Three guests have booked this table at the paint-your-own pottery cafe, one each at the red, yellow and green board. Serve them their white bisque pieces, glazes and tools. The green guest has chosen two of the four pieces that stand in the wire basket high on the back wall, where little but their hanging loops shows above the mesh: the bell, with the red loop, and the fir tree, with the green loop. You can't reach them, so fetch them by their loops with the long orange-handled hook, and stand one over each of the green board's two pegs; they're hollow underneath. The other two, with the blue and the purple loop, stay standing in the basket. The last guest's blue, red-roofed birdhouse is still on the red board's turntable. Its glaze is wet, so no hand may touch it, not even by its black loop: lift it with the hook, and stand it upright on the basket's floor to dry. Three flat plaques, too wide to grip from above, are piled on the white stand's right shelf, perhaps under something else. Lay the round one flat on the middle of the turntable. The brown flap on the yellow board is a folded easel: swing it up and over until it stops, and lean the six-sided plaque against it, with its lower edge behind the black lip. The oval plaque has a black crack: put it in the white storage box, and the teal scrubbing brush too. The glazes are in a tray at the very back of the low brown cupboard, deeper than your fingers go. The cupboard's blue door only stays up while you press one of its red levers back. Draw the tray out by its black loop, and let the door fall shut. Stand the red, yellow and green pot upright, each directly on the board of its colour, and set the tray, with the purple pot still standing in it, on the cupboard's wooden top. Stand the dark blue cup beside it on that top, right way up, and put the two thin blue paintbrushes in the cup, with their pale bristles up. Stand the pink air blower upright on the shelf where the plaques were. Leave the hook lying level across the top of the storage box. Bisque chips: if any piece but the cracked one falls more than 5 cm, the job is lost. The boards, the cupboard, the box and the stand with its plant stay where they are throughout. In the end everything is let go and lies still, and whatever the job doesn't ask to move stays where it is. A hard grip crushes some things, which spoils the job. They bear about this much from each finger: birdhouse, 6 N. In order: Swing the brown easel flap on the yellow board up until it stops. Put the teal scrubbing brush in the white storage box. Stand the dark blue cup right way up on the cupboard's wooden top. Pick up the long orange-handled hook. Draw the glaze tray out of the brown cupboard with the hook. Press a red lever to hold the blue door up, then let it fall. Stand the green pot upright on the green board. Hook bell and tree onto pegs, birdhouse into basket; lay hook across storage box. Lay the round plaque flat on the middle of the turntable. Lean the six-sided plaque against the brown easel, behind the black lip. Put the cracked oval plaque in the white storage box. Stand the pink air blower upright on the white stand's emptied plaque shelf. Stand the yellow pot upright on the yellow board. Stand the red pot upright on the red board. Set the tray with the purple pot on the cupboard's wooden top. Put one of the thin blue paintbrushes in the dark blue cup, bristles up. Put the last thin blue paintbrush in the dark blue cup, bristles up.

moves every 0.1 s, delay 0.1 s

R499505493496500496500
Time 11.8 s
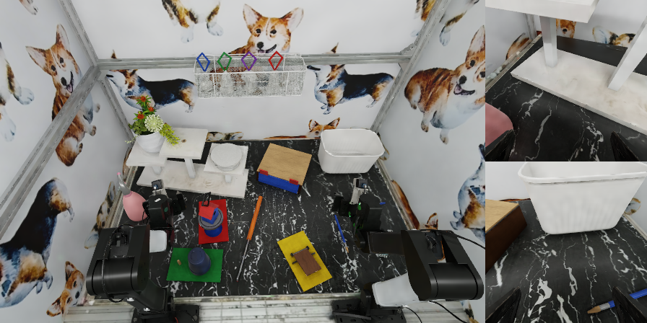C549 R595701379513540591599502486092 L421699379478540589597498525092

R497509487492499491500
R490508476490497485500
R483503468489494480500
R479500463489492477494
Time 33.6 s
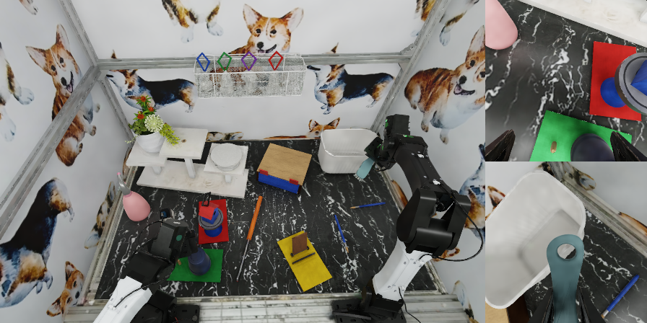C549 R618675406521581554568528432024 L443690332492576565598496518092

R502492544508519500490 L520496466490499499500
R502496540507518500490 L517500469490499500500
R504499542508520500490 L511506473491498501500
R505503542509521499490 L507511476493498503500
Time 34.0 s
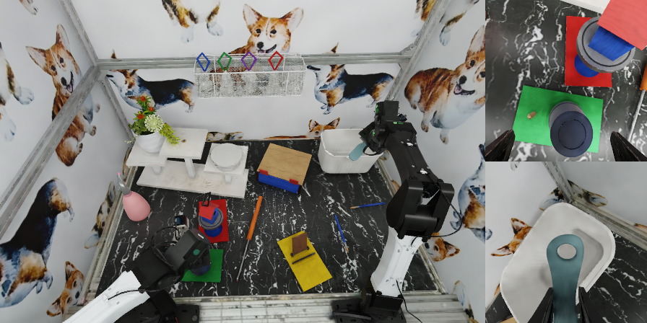C549 R617669420528576559557536426024 L454689323501582557599493509092

R505506537508519499490 L503512481495498503500
R503512538510520498490 L500514485496498504500
R504516540511523498490 L496517489497497505500
R505515533510520498490 L493516492497497506500
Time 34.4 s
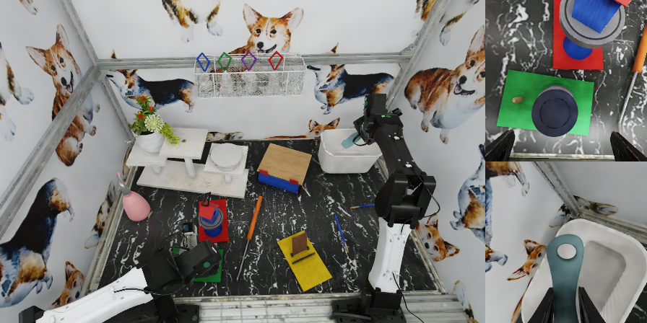C549 R617669433537570561544544422024 L460693317504585553599491506092

R501525529508517499490 L492515493498498506500
R499534523505515499490 L492513495499498505500
R500528521505512499490 L492511495499499505500
R500536516502509500490 L490508496499498505500
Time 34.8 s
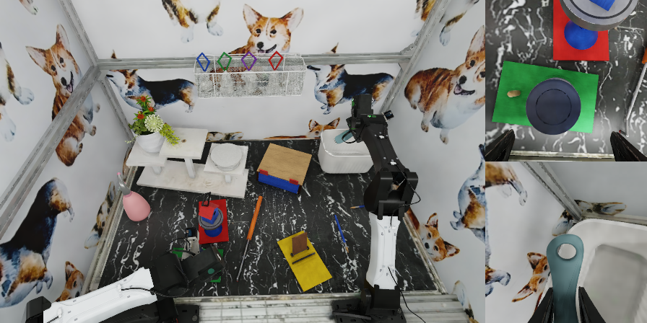C549 R615675441545567559533549419024 L460697315503586550600493506092

R501543510498506502490 L490506497500499506500
R503541508498505502490 L490506497500499506500
R504550507496505502490 L490505497500499506500
R504556506494504503490 L490504499500499506500
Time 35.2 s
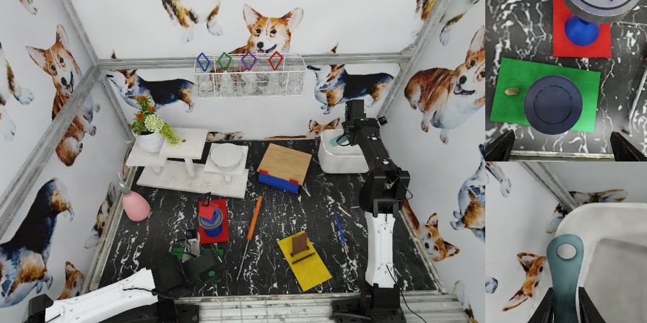C549 R614684443545570556528548417024 L460698314502587549600494506092

R504549505495504502490 L490503499500499505500
R503550504494503502490 L489503499500499506500
R503545504495503502490 L489503499500499506500
R504535503497503501490 L491502499500499505500
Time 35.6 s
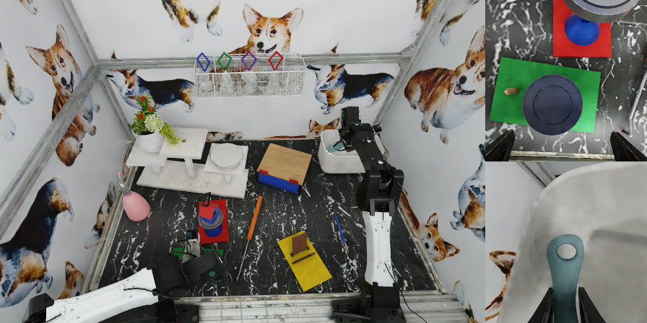C549 R614696443543574551525544414024 L460699315502587550600494506092

R505534503497503501490 L492501499500499504500
R506532502497503501490 L494501499
R506532502497503501490 L496501499
R506532502497503500490 L498501499
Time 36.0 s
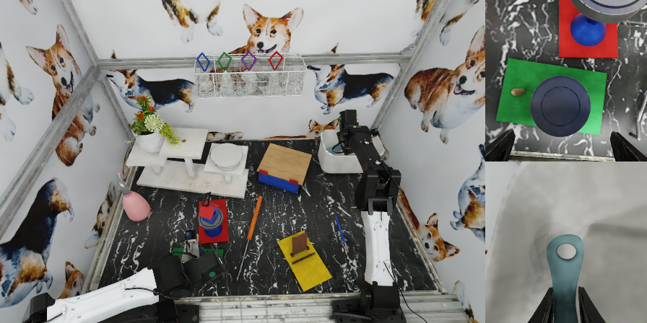C549 R614701443542576549523543413024 L458699314498587550600498507092

R506529502497503500490
R506524503498503500490
R506523503498502500490
R506524501497502499490
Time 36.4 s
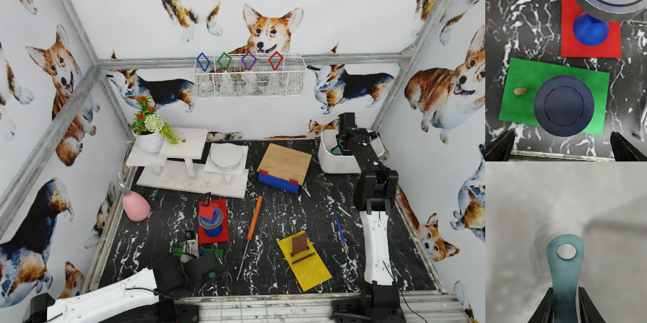C549 R614704444541577548522543412024 L458699314498587550600498507092

R506522500497502499490
R506520500498502499490
R504516501499502498514
R503512502499502498510
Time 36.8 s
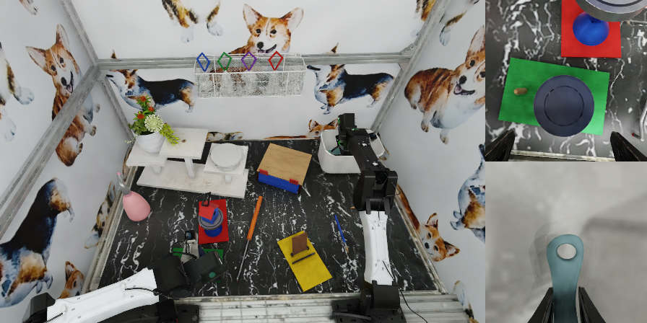C549 R614706444541578547521542412025 L458699314498587550600498507092

R502511502500502497509
R503511502500502497500
R504514501499502497500
R505515500498502497500
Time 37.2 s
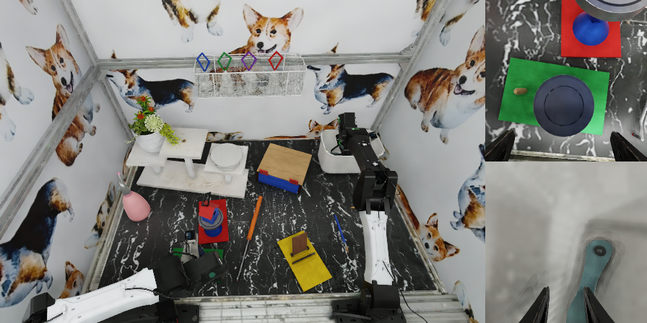C549 R614705444541578548521543412035 L458699314498587550600498507092

R505515500498502497500
R505515500498502497500
R505515500498502497500
R505514500499502498500
R504511500
R502506501
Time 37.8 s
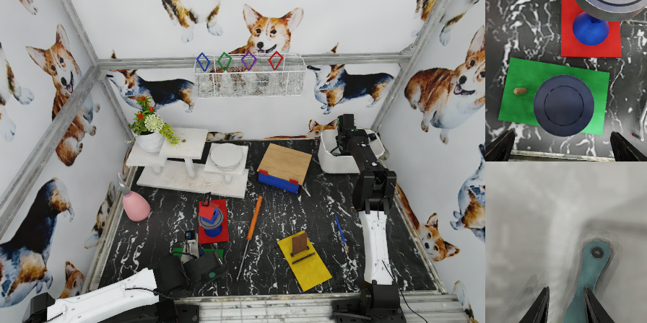C549 R615707444543577547521542412035 L458699314498587550600498507092

R501505500
R501505499
R500505498
R500504498
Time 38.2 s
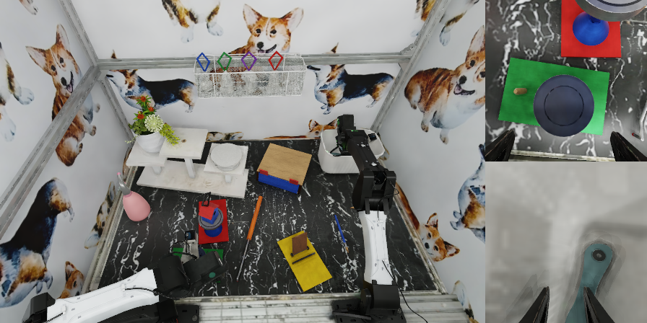C549 R615707445544577547521542412035 L458699314498587550600498507092

R499503498
hold
hold
R500496501
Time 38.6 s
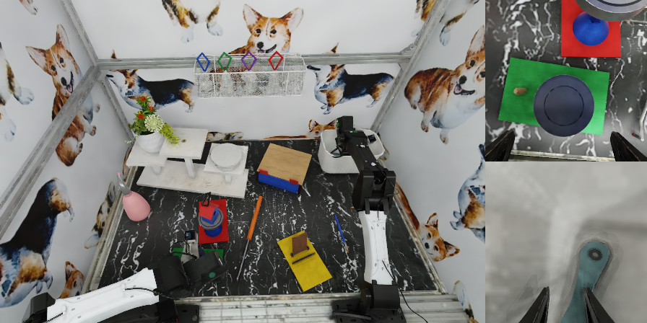C549 R615709444544577546521541411035 L458699314498587550600498507092

R500496501
R500496501
R500489502502499498500 L502503503500500499500
R500482503503499496500 L504506507500501498500
R500467501504498495500 L503510508
R499453499505497494500 L503511509
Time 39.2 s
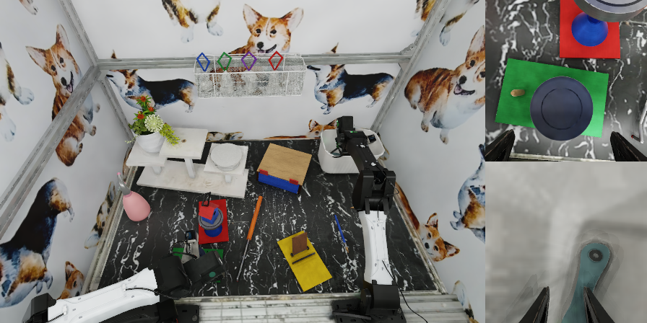C549 R615709444545577546521541411035 L458700315498586550600497508092

R498452498505497494500 L504508506
R498438499508497494500 L504507506
R498431499509497493500 L504508507
R497439499508497494500 L502509506
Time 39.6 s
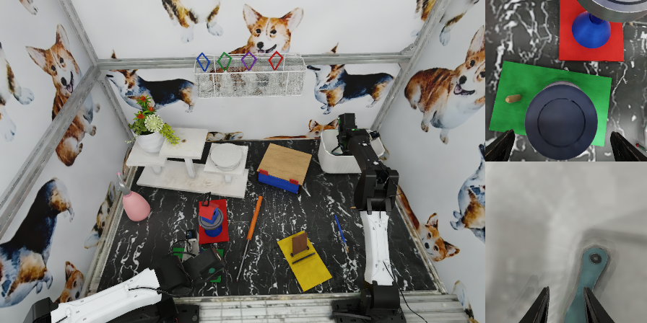C549 R616702443547574548523542412035 L458703317499586551600497508092

R497440499508497494500 L502510506
R496442499508496495500 L503510507
R496450499507497496500 L502511508
R496456499506497497500 L501512509500501500500
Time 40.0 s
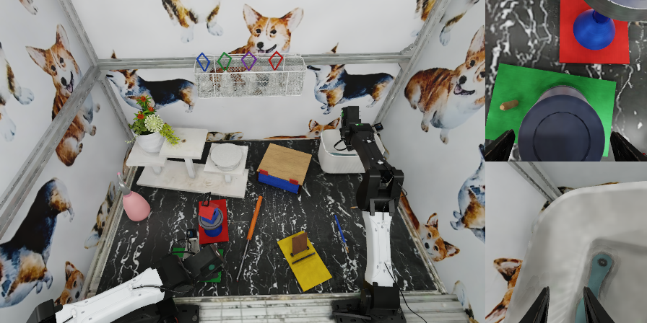C549 R616690444549569553527546415035 L457706319498586550600497508092

R496464499505498498500 L500511507
R496468499505498498500 L500510504499501501500
R496468499505498498500 L501506503
R496469499505498498500 L502503502
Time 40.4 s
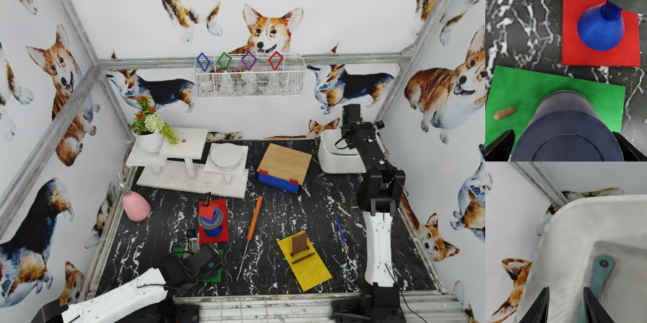C549 R616689444549569553527546416035 L457710320497586550600499508092

R496469499505498498500 L501502502
R496470499505498498500
R496474500504498498500 L500502500499501500460
R497484500503499499500 L501502500499501500460
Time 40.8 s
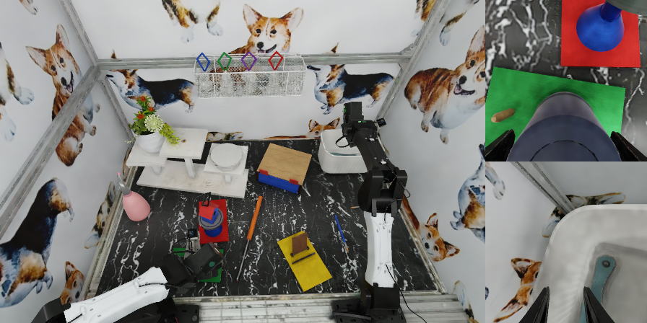C549 R616683443549567556528548417035 L457710321497586551600498508082

R499497501 L501501500499501500460
R500504501 L500501500499501500460
R501506500 L500501500499500500460
R501505500 L500501500499500500460
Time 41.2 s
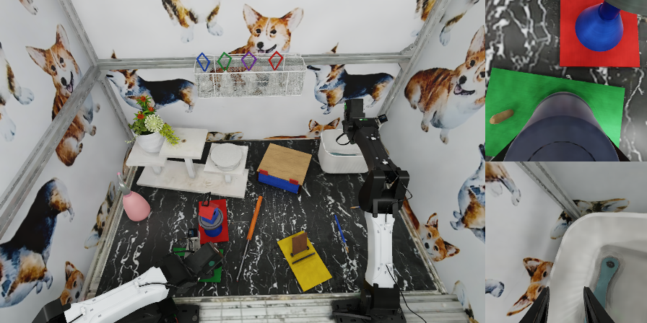C549 R615679444549565558529550419034 L457710321498586550600498507066

R501506500 L497493497498500501490
R501505500 L494486494497500503490
R500505500 L495485495498500502490
R501505500 L498480498
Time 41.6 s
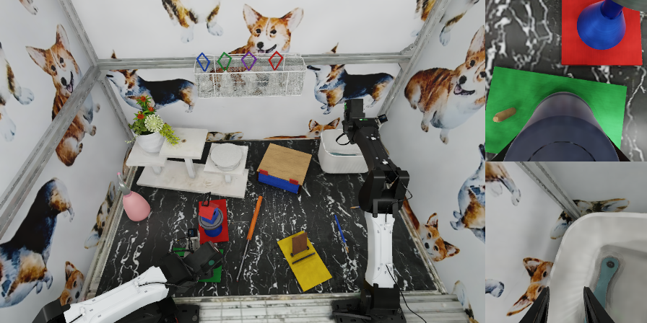C549 R615679444549565558529550419034 L456709320496587548600500507066

R500505500 L500478500
R500505500 L502476502
R500504500 L502477503
R500503501 L502480502
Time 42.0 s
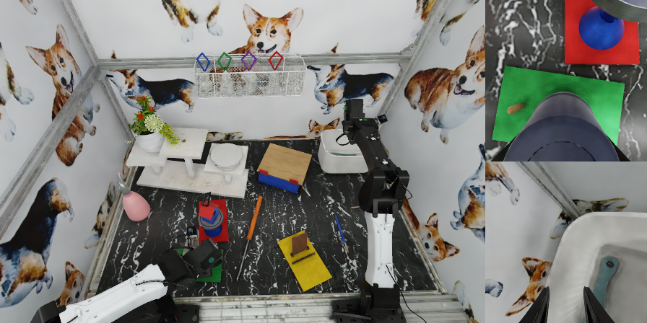C549 R615680443549565558529550418034 L456705320495588547600502507066

R500503501 L501482502
R500502501 L502483503503500498490
R500502501 L504483504503500497490
R500502501 L505482505504500497490
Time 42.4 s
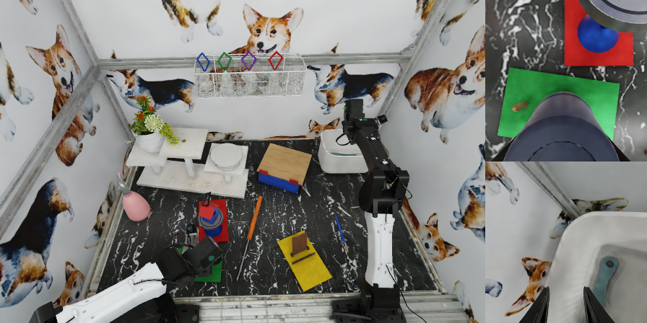C549 R615680443549565558529550418035 L456703320495588547600502507066

R500502501 L504483505504500497490
R500502501 L503485504504500497490
R500502501 L502488503503500498490
L502489503503499498490
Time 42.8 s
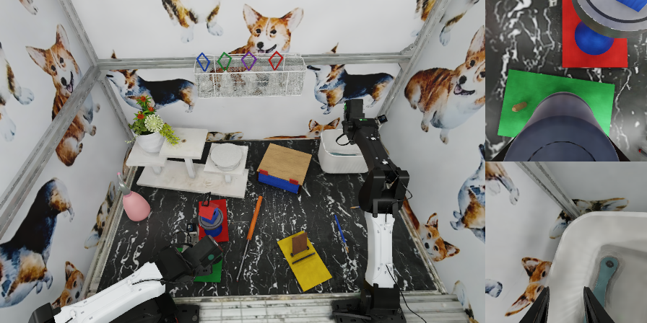C549 R615680443549565558529550418035 L457701320496588547600500507066

L502489503503499498490
L502489504503499498490
L502491503
L501494502
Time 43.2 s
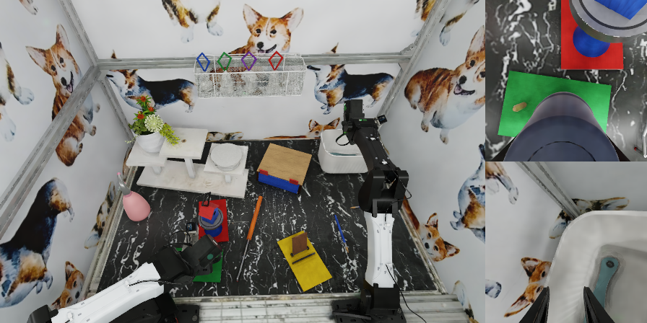C549 R615680444549565558529550418034 L457699321498587549600499507066

L499497501
L499498502
L499499502
hold
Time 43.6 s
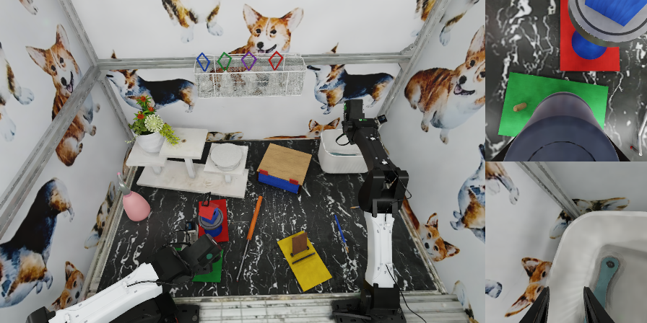C549 R615680444549565558529550418034 L457698321498587549600498507066

hold
hold
hold
R492501495497496504500 L506495503503500498490
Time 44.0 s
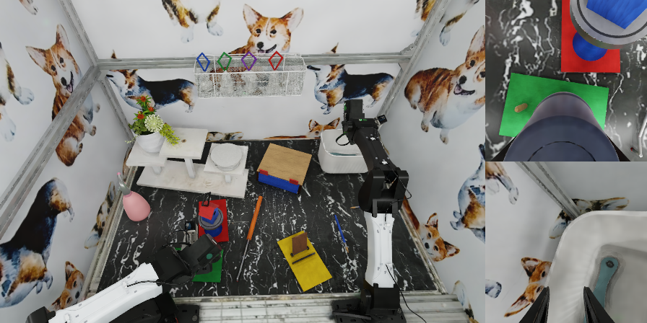C549 R615680444549565557529550418034 L457698321498587550600498508066

R483503491495493508500 L513490506506500495490
R473495484495489511500 L522483509509501491490
R466484478495487513500 L529479511512502488490
R463473475497487513500 L530478511512502487490
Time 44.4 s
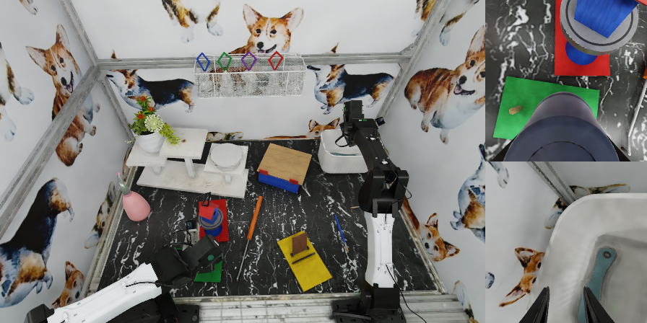C549 R612684441542572556531546417034 L460695322502584554600494506066

R460457474500486513512 L532477512512503486490
R458454472501485514512 L533475513512503486490
R457458470500485514507 L536474513513503485490
R468471476500489510500 L528480510510502488490
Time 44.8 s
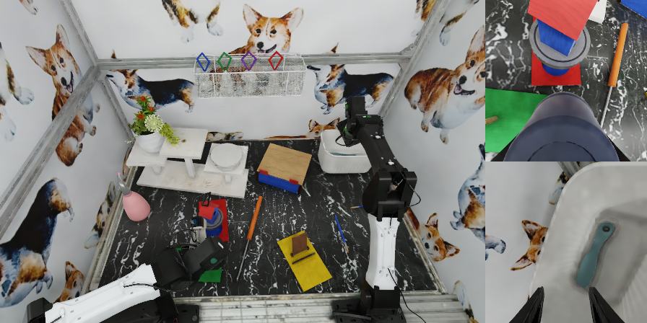C549 R602676435526577558534549420046 L469689325513577562598482501066

R468475475499488510511 L528480511510502488490
R466475473499487511511 L530477513511503487490
R462470469499485513506 L536472515512505485490
R469469474501488510500 L530476512510504488490
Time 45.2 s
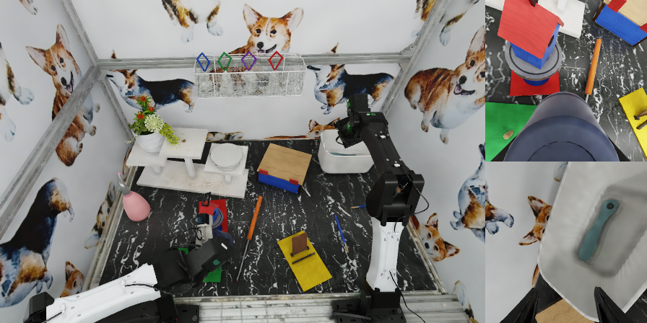C549 R594672429512581558536551422056 L476684327522569568596472497066

R468466473502488510512 L529475514510504488490
R466469471501487510511 L530473517511504487490
R461469466500485512506 L534470520512505484490
R469474472500488509500 L528474516510504487490
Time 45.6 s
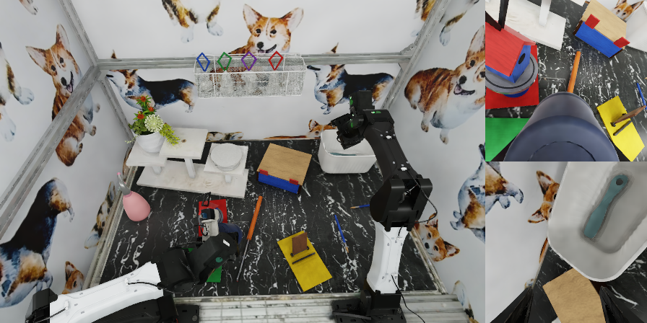C549 R586665423498581558538555425067 L484679331530561573593463493066

R468472471501487510511 L527471519511504486490
R467471469501486511511 L528470521511505486490
R463470464500484512506 L531466524513505484490
R469472470501487509500 L527471517511506486490
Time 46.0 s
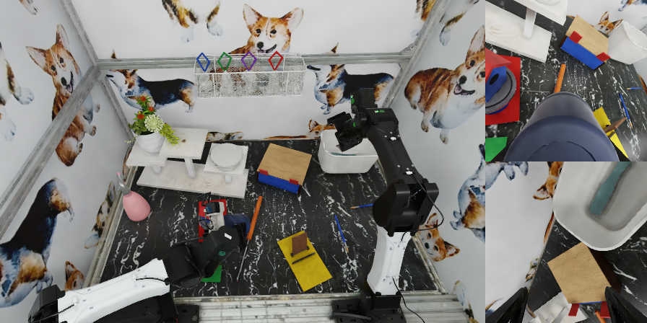C549 R578660417484581556539558428078 L489675337535552578589455489066

R468472469501487510511 L528468518511506485490
R466472467501486510510 L528466521512506484490
R463470462501485512505 L529464525513506483490
R470474468502487509500 L525468518512506486490
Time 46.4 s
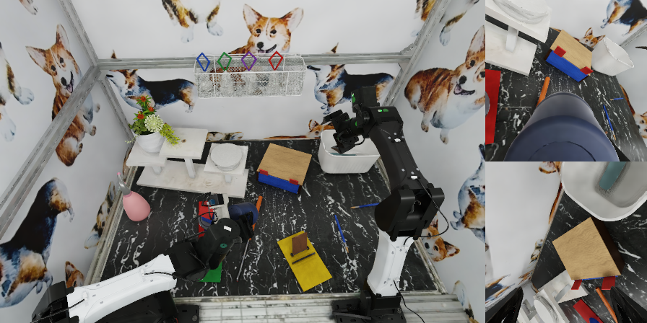C549 R569653410469579553540561432088 L496669344542541581583446484066

R470472467502487510500 L525464517513506485490
R468472466502486511500 L526461519514506484490
R463471462501484513500 L527460525515506483490
R460469459501483514500 L527458527516506483490
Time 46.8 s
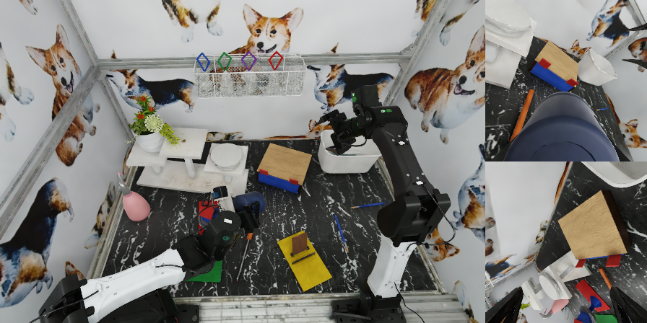C549 R562648404459576550541565436088 L500665349546531583578440480066

R459468458501483514500 L527455526518507482490
R460469457501483514500 L526452524518507481490
R460471457501483514500 L526450525519507480490
R460472457500483514500 L526449526520507480490
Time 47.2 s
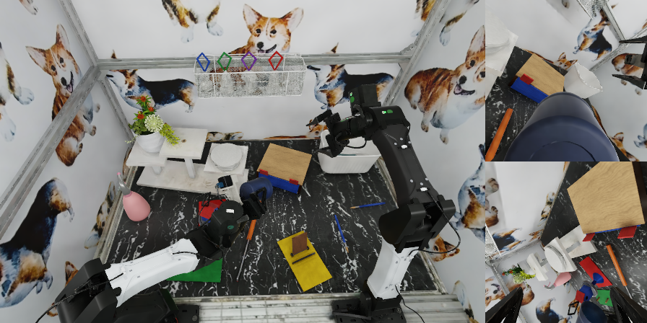C549 R551641395443570543541570441088 L507659359549517586570433474066

R465474462501486513500 L523452522519507482490
R467476465501487512500 L522452522520508481490
R469477468502487511500 L522451522521508480490
R475478474503489509500 L518455517519507483490
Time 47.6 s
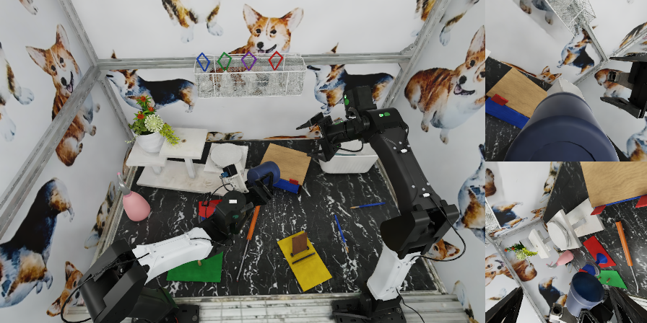C549 R542637387432565534541573445088 L513652368551500586559428465066

R479480477503491508500 L517460515518507485490
R483482479503492507500 L514462512517507486490
R484483480503493507500 L513465513516506486490
R487484481503493506500 L511472508513506489490
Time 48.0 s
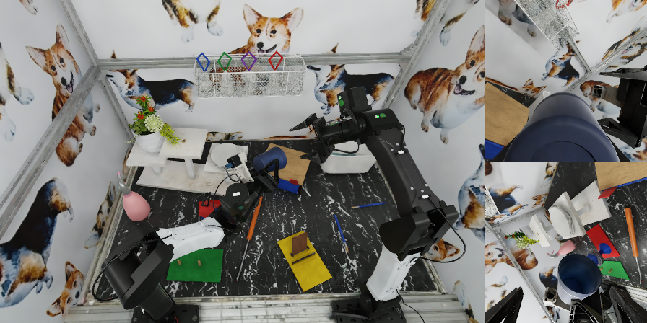C549 R536636383427561529541574447088 L518646376551485584550426456066

R489484483503494506500 L509475504512506491490
R490484484504495505500 L508477503511505492490
R490485484504495505500 L507479503510505493490
R490485483504495504500 L507483503509505494490
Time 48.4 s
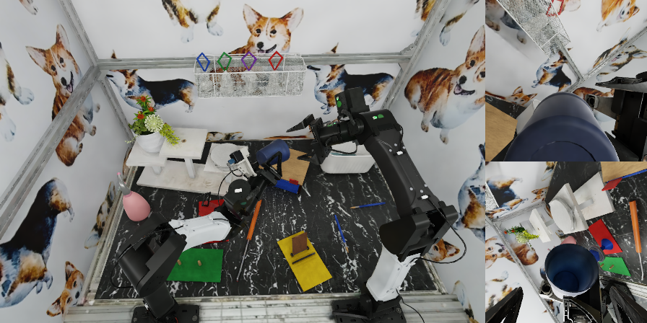C549 R533635382425560527541575448088 L520643380551475583545425451066

R491485484504495504500 L506485503509505495490
R493485486504496504500 L505486500508504496490
R493485485504495504500 L505487500507504497490
R492485484504495504500 L505487500507504497490
